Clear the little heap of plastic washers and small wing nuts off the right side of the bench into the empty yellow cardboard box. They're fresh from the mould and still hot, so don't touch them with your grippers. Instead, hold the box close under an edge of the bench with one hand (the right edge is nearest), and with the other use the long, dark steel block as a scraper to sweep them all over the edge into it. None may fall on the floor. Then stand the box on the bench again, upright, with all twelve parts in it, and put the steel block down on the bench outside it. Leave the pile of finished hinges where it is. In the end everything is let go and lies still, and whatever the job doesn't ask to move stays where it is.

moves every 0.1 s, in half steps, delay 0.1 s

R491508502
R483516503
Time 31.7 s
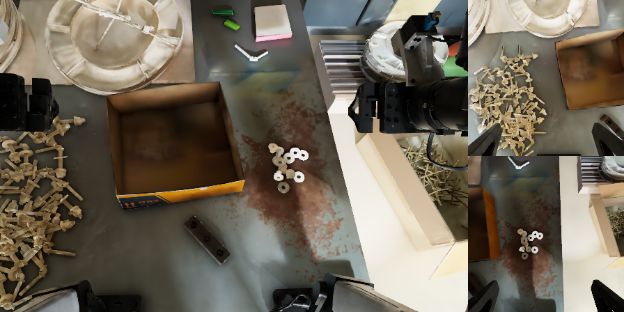C565 R566600321496586551600500508095 L432601314496588548600502504095

R464536507500498500493
R445546511502496498493
R449538512506498499500
R450534516509500498493
R451534521511502498493
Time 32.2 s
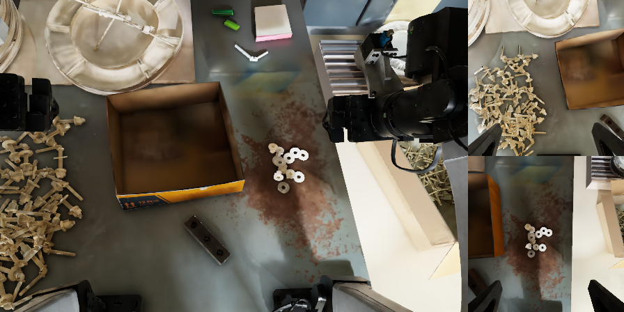C565 R557610322494588546599500513088 L432601314496588548600502504095

R443542521511500498500
R460528518510504500500
R459528520510504500493
R455530524512504500493
R440544523510500500495
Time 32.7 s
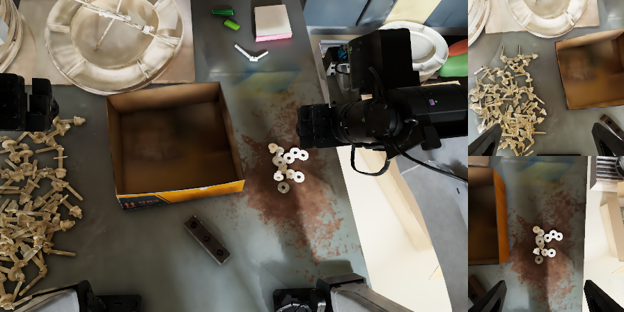C565 R547619324494588547599499516078 L432601314496588548600502504095

R456532518508502500500
R456532524508504500492
R452538527508504500493
R440556525504500499500
R453546519
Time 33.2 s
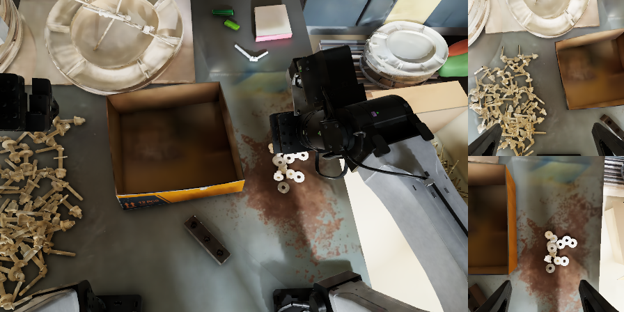C565 R536628326493588548598497520070 L432601314496588548600502504095

R455542524506502499493
R450540525508502500493
R440550523506500499495
R451544519
R459536520506504499494
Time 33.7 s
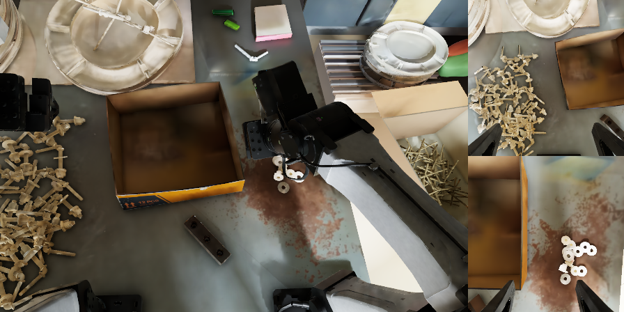C565 R526639328492588547597496523063 L432601314496588548600502504095

R465528520508504500494
R466528518506502499500
R471528513
R477524512
R482518509
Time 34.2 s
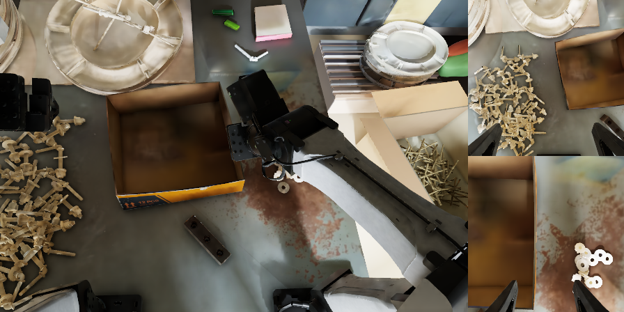C565 R519645330492588548597496523058 L432601314496588548600502504095

R487514505
R489514504
R489516504502500498500
R487518504
R485520503
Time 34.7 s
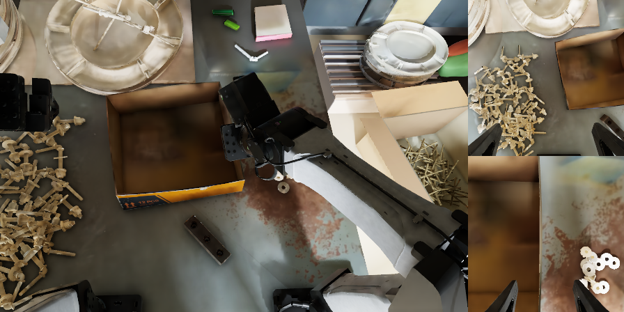C565 R516647331492587549597496523058 L432601314496588548600502504095

R489516502
R494512501
R498508502
R500508502
R500508500
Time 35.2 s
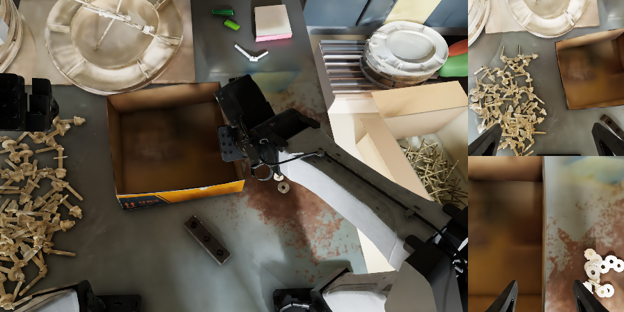C565 R515648332491587549597496524058 L432601314496588548600502504095

R500508500
R500506500
R500504500
hold
hold
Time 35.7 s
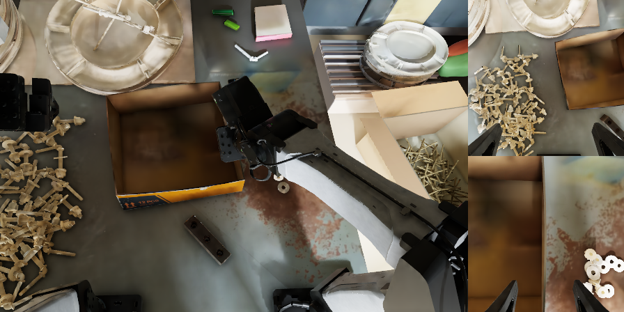C565 R515649332493587549597495523058 L432601314496588548600502504095

hold
R500510502
R499522504
R498550508
R497570514
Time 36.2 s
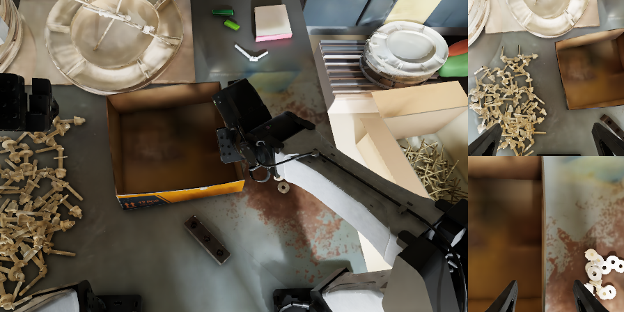C565 R515651332493587549597495523058 L432601314496588548600502504095

R496576518502498500490
R495568524504498503490
R493546525507498505489
R491530525507498505494
R494510521507498505484
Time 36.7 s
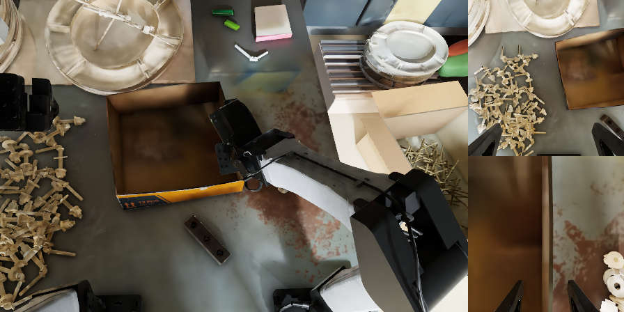C565 R515667332495588547597494523045 L432601314496588548600502504095

R496500518505498503487
R500496512504498503493
R502498509
R505500505
R505500505
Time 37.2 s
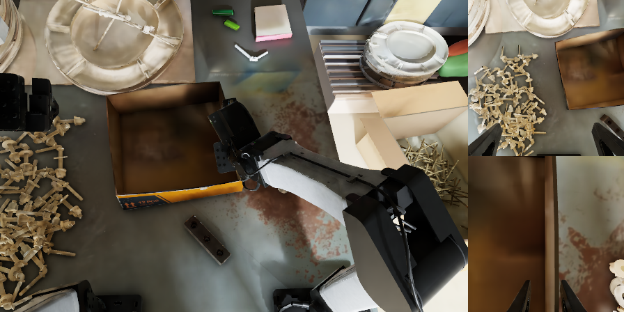C565 R513667334493587550597495523031 L432601314496588548600502504095

R504500503498498500469
R500500500498496500469
R498500500498498500487
hold
hold
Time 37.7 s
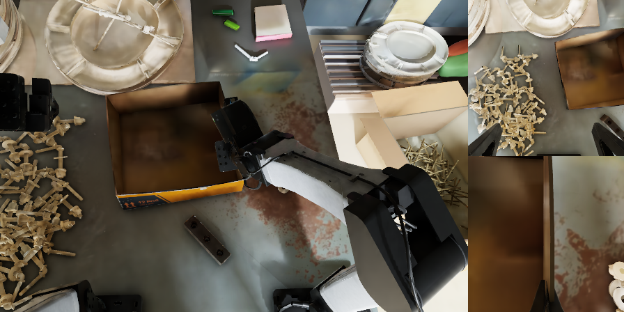C565 R514667335492587549597496523003 L432601314496588548600502504095

hold
R500492498
R500484498
R502462498
R504442499
R505422497
R503406496
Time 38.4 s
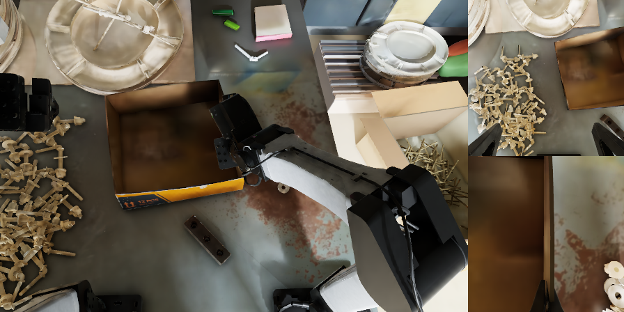C565 R514665335494588547597494524003 L432601314496588548600502504095

R500412500505502505498
R497422504509502508498
R497444504509502508498
R497458504507504507498
R492460509508504510498
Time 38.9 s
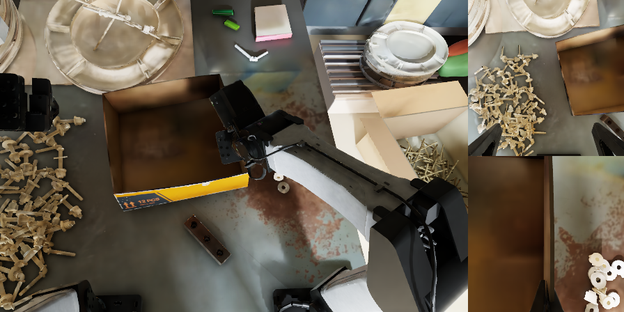C565 R515657333495589545596492526003 L432601314496588548600502504095

R489458512512504511498
R489458514512504511498
R489458516512504511498
R489462514512504511498
R492472511510504510498
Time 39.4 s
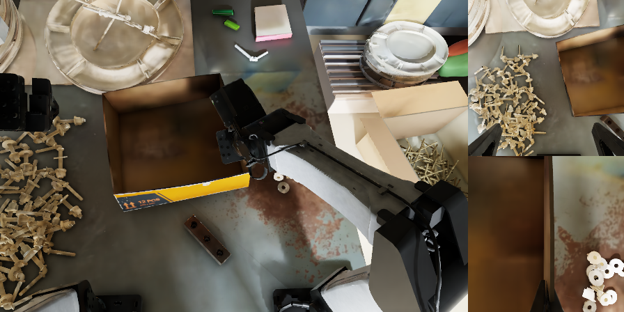C565 R515654334495589546596492526003 L432601314496588548600502504095

R495486507505504507498
R497498505
R495504503
R497504504
R497504504
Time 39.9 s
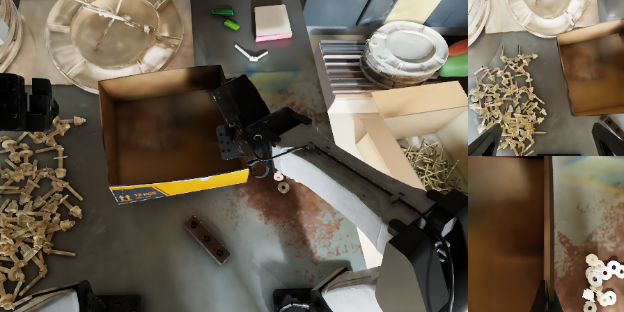C565 R514651334493587549597495524003 L432601314496588548600502504095

R498504502
R498506500
R498506500
R500506500
R500506498
R500506498
R500506498
R500506498
R500504500
hold
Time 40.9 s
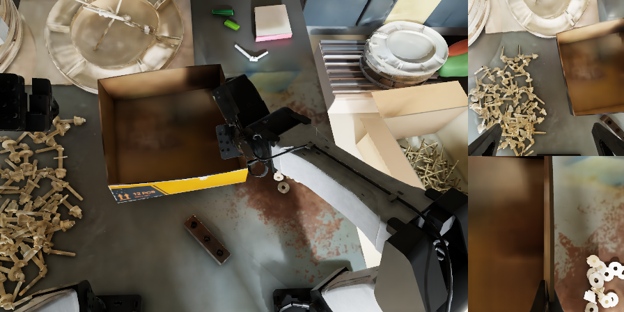C565 R514651335492587549597495524003 L432601314496588548600502504095

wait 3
R513500498 L507506497500506500500
R525500497 L511512496502512500500
R554500494 L522520492502522498500
R576500487 L531522490506532499500
R575494482502498498498 L532514494510532500500
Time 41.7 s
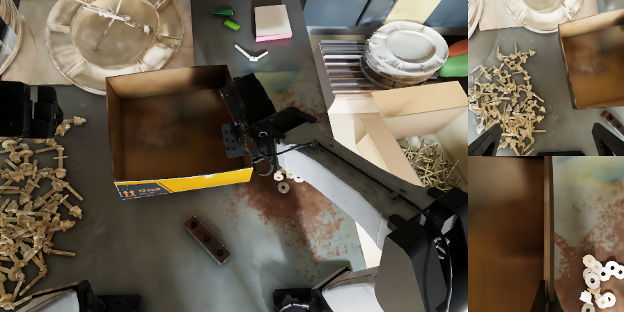C565 R519653336493588548598496521003 L433605313499589546600501499095

R573488482504496499498 L531512496512532500500
R573488484504494499498 L531512500513532498500
R579496481502492500498 L533514500513534498500
R562498484500492498498 L528508502511528498500
R560498484500492498498 L528508502511528498494
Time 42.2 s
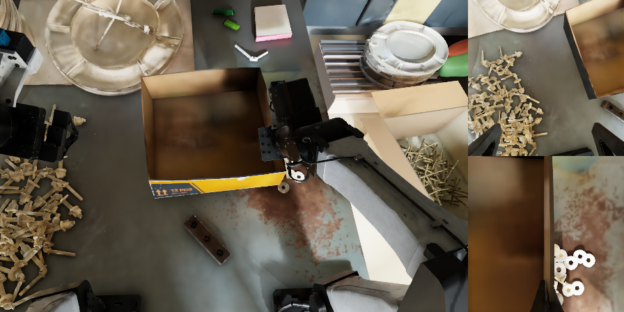C565 R537652334496587549598495517003 L438609310508588547598501482095

R561498482500490500498 L529510500513530498494
R572500476500490500498 L533516496511532498500
R560498477500492500498 L529510498511528498500
R553500478500488500498 L529508500511528496500
R556504476500486500498 L531510500511530496500
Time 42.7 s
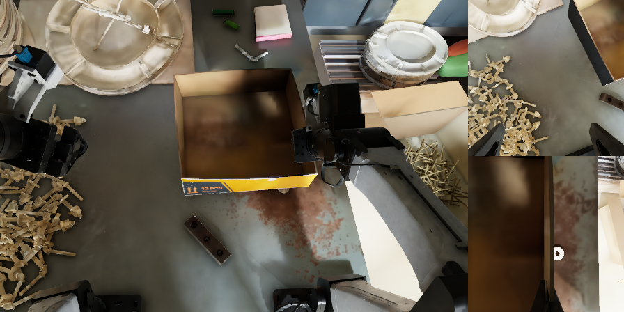C565 R553651334498586550599494515003 L442613309516586547594501467089

R569506473498488502498 L533516496511532496500
R554504474498490500498 L529510498511528496500
R547502477498488502498 L529508496511528496500
R548504475498486502498 L531508496511530496500
R560504473497486504498 L536514495509532496500
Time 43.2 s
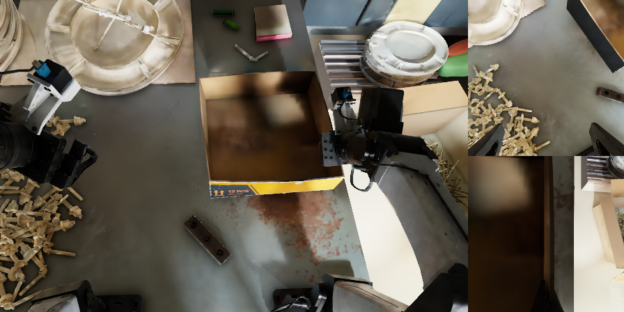C565 R567651332499586551599493513003 L445617308524585546589500454089

R546504474497488504498 L531510496509528496500
R541504478497486504498 L531512496509528496494
R543504480495486505498 L532512494509530494494
R556504483495486505498 L536516491509532494500
R545502487497488504498 L532510494509528494500
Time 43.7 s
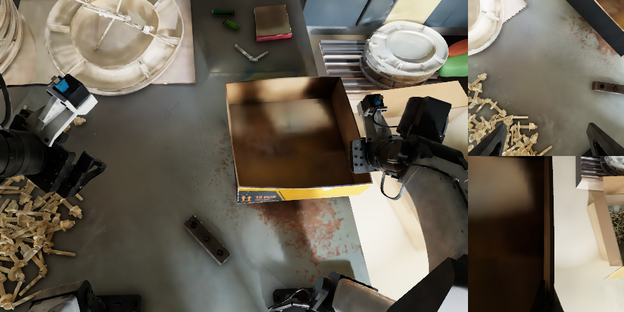C565 R583651330500586551599493512003 L449621306532585543581499441084

R540502485497486505498 L534510493509528494500
R542502484497486505498 L534510493509530494500
R554502486496486507498 L537516489510534492500
R542504486496490507498 L532512492507528493500
R535504487498488508498 L532512492507528493500
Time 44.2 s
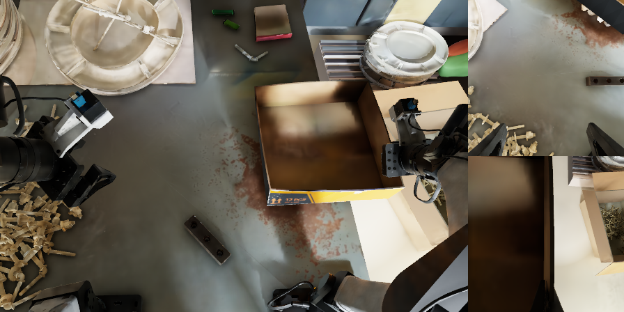C565 R600651328502586550599491510003 L454625304540583539571499430084

R538504485498488510498 L534512493508530491500
R550504485498488510498 L537518489508532491500
R540504485498490510498 L533514490506526491500
R533504486498488510498 L532514492506528491495
R533506486498488512498 L534516493506528491495
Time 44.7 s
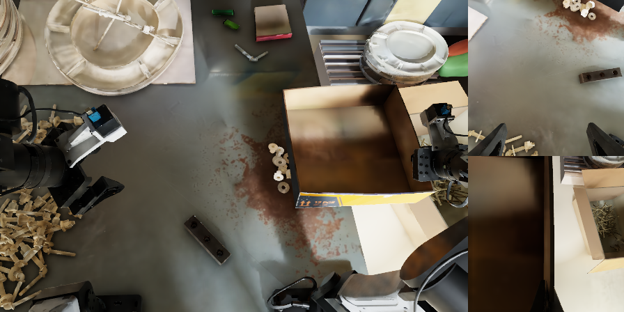C565 R615651326504586550599490509003 L458628303546582534560500420083

R547506487498488512498 L537522489504532491500
R533506486498490512498 L533518490502526490500
R532506484498490512498 L531516490502526490500
R531506486497490514498 L533518490504528489500
R543506488499490514498 L538522485502532488500
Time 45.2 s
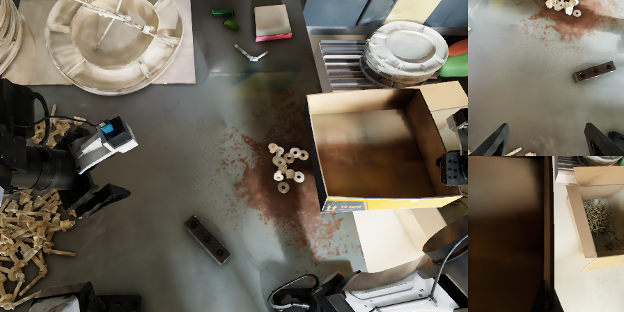C565 R629651325504587550599489510003 L461632302552581528547501412079

R529510487499492514498 L533518488502526490500
R527510485497492516498 L533516488502528490500
R529508487497492516498 L533516488502528488500
R543506490499492516498 L536522485500530488500
R525510489499492516498 L531518486500526490500
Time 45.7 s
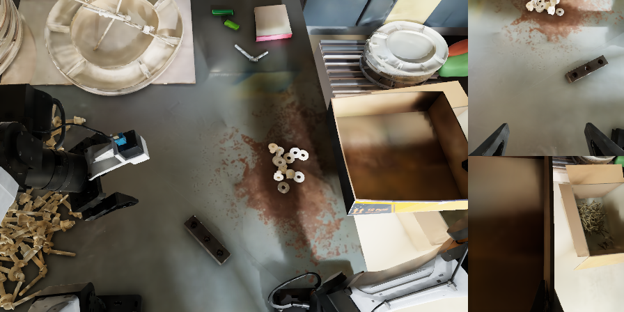C565 R645650324506587550599488510003 L466636300557579520532501405079

R524514484498494518498 L534516484500526488494
R525516487498492520498 L534518484500528488494
R539516489500494518498 L538524481498532487500
R528544491500494518498 L541528478496536487500
R513568486498494520498 L545530476499540485500
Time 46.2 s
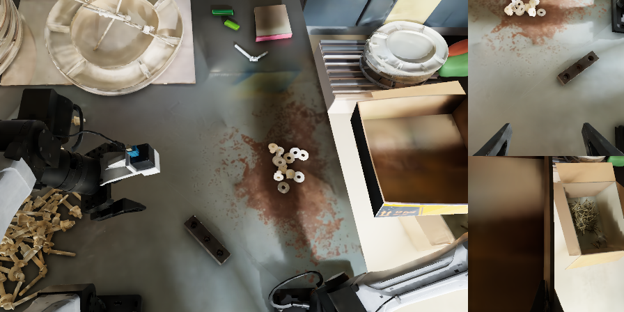C565 R661651323507586550599487508003 L470641298562578510516500401074

R489568492498492520498 L537522479498532487500
R480576500500492518498 L535520478498530487500
R475578503504492513498 L533516480498528487500
R471590504504492511498 L535520478496530487500
R467582504501494515498 L529516479495524487500
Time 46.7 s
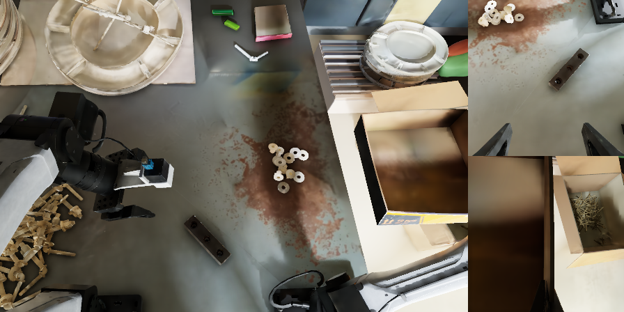C565 R666663320505587549599490508003 L476646297564577498496501400074

R469588504501494515498 L529514479495524487494
R471590504502494513498 L531516478495524487494
R469600502504494513498 L536518474495528487500
R467588502501494515498 L529514477494522489500
R467590502502494513498 L527514477494524489500
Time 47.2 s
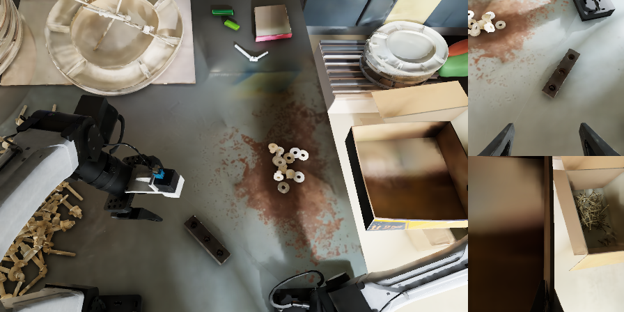C565 R666679320504587548599491509003 L480650295565575487480501402068

R467588504504494513498 L529516475492526488500
R467598502504494511498 L534520474492530488500
R453600499501494515498 L540524473492534488500
R443592499501494515498 L542524476493538486500
R445562499502494513498 L533514480495528487500
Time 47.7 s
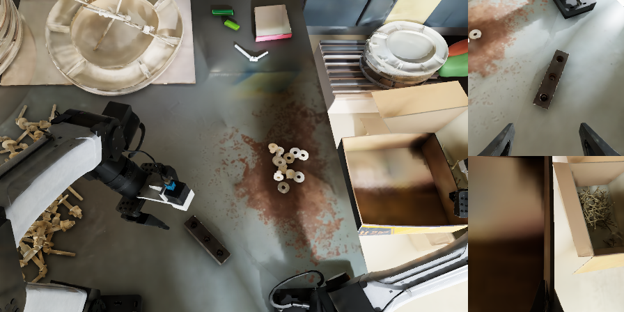C565 R665695320504587548599491509003 L485656292562574473462499408068

R441536500502494511498 L529508485496524487495
R436520502502494511498 L525502487496522487495
R428514502502494513498 L527502485494522489500
R432500505502494513498 L525504487492518490500
R445486509504496509498 L521500486492514490500
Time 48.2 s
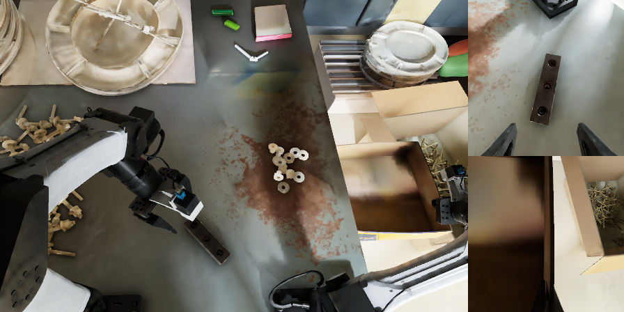C565 R659704318502588547599493510003 L489660290559572463447500415064

R455474509505498507498 L517496487491512492500
R459470510505498505498 L517496487491510492500
R455472509505498507498 L517496485491510492500
R452476507504496509498 L516496483489510494500
R454480507502496509498 L513494486489506494500
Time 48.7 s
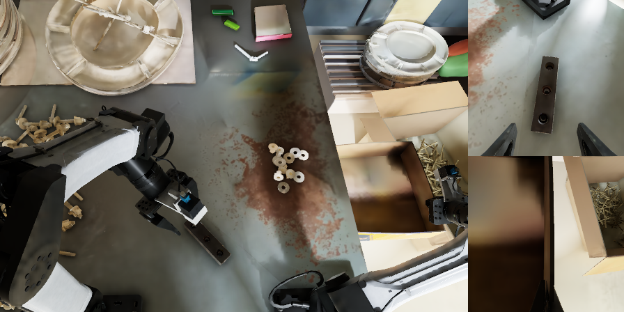C565 R655703318502588548599492510003 L491662290556571458440501420064

R460482506502496509498 L511492488489504494500
R466480507502498509498 L507490487489500494500
R468480508502498511498 L507488487489500494500
R468480506502498511498 L507488485489500496500
R466480506502496511498 L507488487489500496500
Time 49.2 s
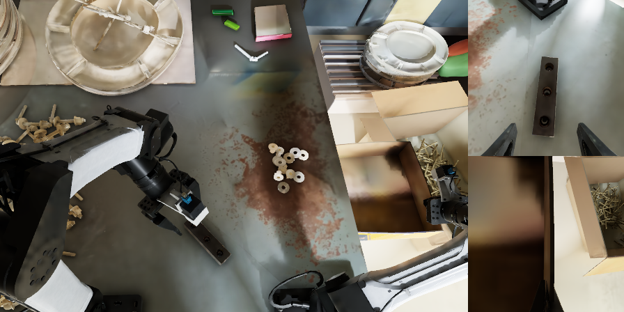C565 R654703318503587548599492510003 L492663290556571457438501421064

R469482504502496511498 L505490487489500496500
R473490503502498509498 L503492486490500498500
R482500500500498508498 L500494490494500499500
R488504498 L499496494
R494504499
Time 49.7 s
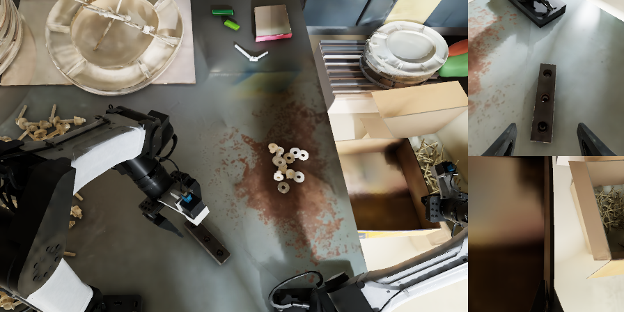C565 R650700319499587549599495511003 L493661288557568454438499421064

hold
R504502501
R504502501
R504502501
R504502501
R504502501
R504502501
R504502501
R504502501
hold
R500504500
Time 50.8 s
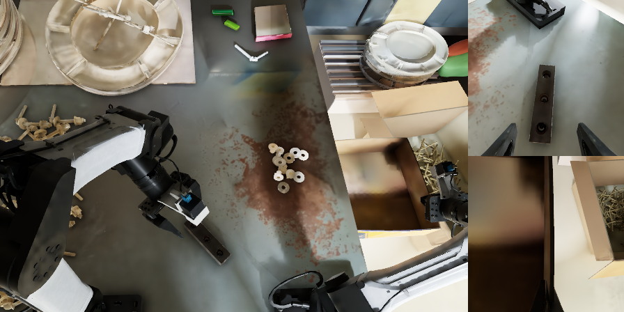C565 R650700319498587549599496511003 L493661288557567454438499421064

R500504500
R500504498
R500504498
R498506498
R498506498 L505512497498500498495
R498506498 L511522494497500495495
R498504498 L518532491495500493490
R498504498 L522538490492498490492
R498504498 L522538492492496490500
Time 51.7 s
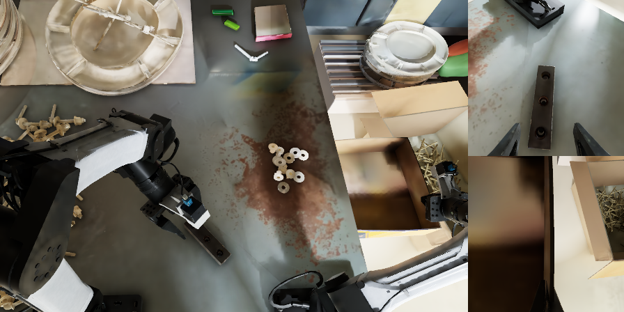C565 R650700319498587549599496511003 L494663287558567453437500422054

R498504498 L520534494491496492500
R498504498 L519528498493496493500
L514520501493496495500
L513520498493496495500
L511520496491496494500
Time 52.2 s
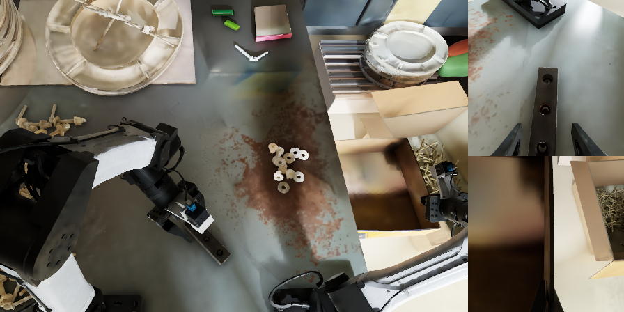C565 R650700319498587549599496511003 L496668286560564452437501422052

L514522493491496494500
L514524493491496494500
L511518494491496496500
L509512498493496496500
L504510499492496498500
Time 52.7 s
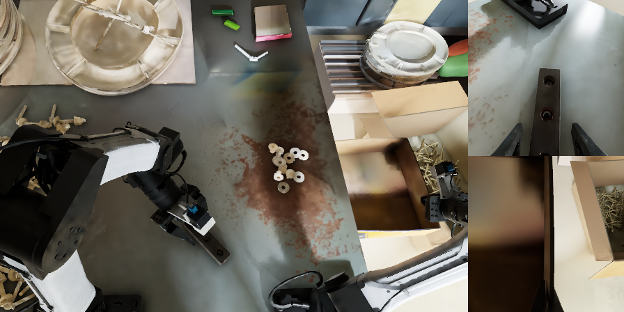C565 R650700319498587549599496511003 L498670285561562451437501422052

L505508497492496498500
L505508497492496498500
L503508496492496498500
L503506496494498499500
L500504498
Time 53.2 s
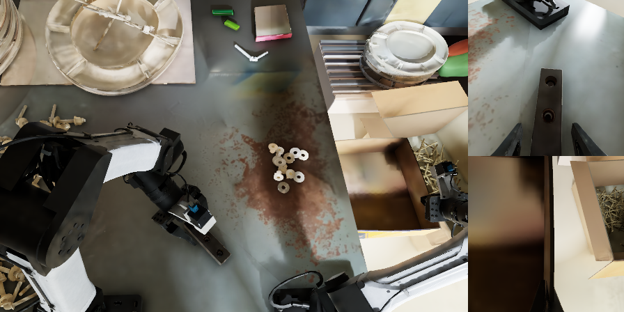C565 R650700319498587549599496511003 L498671285562560450438500422052

hold
hold
hold
hold
L500500500500500500460
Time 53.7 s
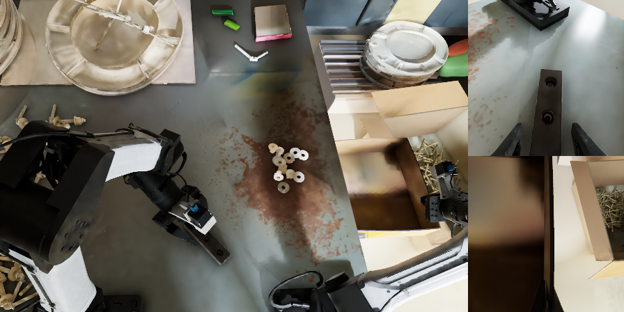C565 R650700319498587549599496511003 L498672285563560450438499421052

L500500500500500500460
L500500500500500500467
L498500500502500500472
L498500500502500500472
L498500500502500500472
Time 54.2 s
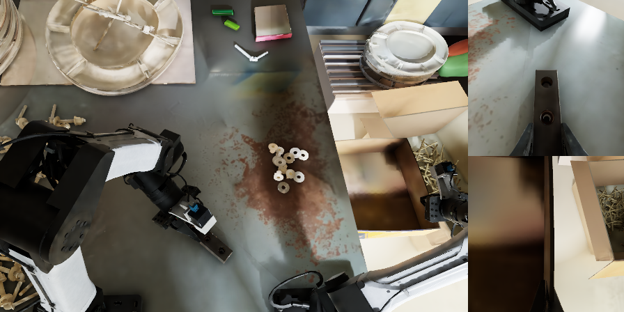C565 R650701319498587549599496511003 L499671285563559450438499421029

L498488500
L498476500
L500452500
L500426500
L504416503500490500490
L511410506498478498490
L517424505495462495490
L522440504493452495490
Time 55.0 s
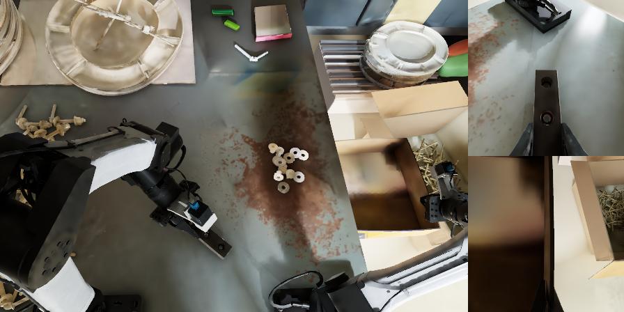C565 R650701319498587549599496511003 L498665286563564455441500419029

L525452507492446490490
L533454521495442487490
L538450534500440482490
L543448539504440480490
L547446542506442479490
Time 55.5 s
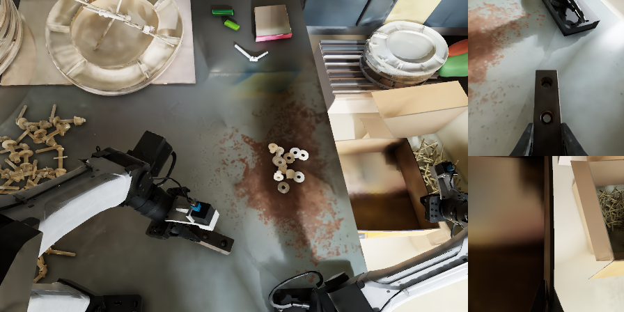C565 R650701319498587549599496511003 L498664284570566474471494405029

L546446546508442479490
L544444554512442480490
L543442560516440481490
L542436564520440482490
L544432568522440480490
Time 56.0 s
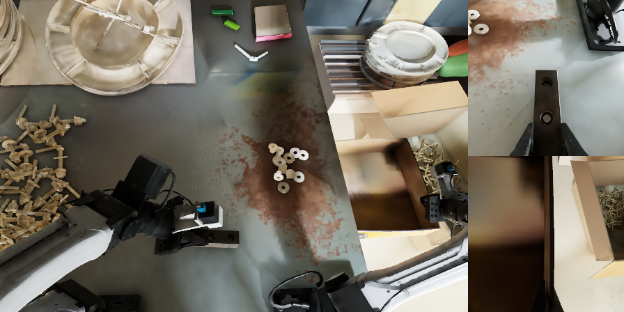C565 R650701319498587549599496511003 L500665283573568496504489401029

L544428574527438479490
L546424578529438477490
L545418580531436478490
L546410585534434474490
L546402587536432473490
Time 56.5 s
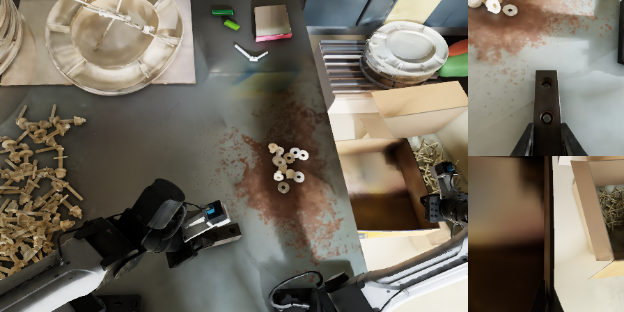C565 R650701319498587549599496511003 L502668283564575519538491408029

L548398587538430471490
L546396589539428469490
L546394589539426469490
L547392591537424467490
L546390587535440466490
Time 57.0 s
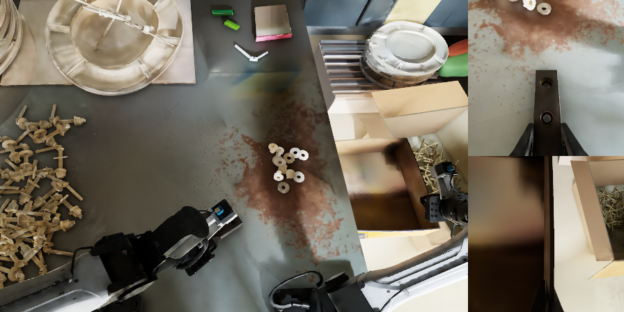C565 R650701319498587549599496511003 L504668285551576540561500421029

L544388586536438464490
L549388583538436465490
L550388577538446465490
L557386575536444464490
L554386576536438464490
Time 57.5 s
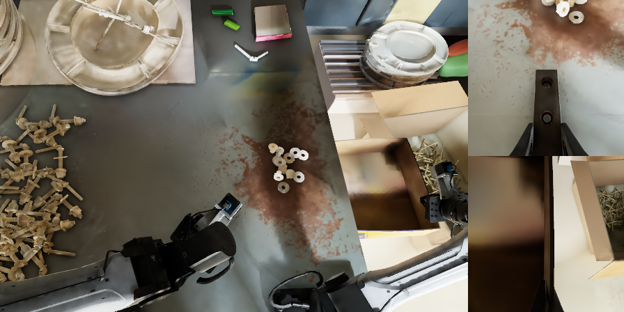C565 R650701319498587549599496511003 L506667289536575555579506439029

L558390579537430467490
L558394577537426469490
L552398576539424469490
L546402576538422473490
L542408576540422475490
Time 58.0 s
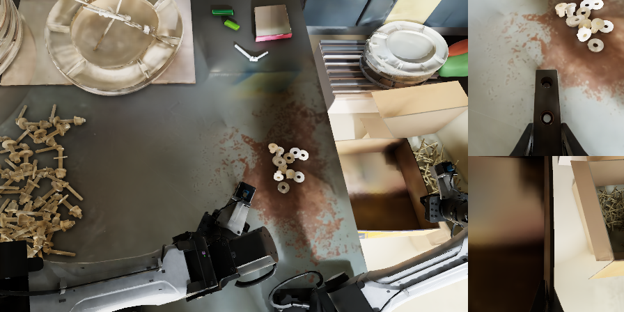C565 R650701319498587549599496511003 L514664295517573566594509466029

L538412573539422479490
L535416570540424484490
L529418567539426487490
L522420562540432492490
L510422553540448494490
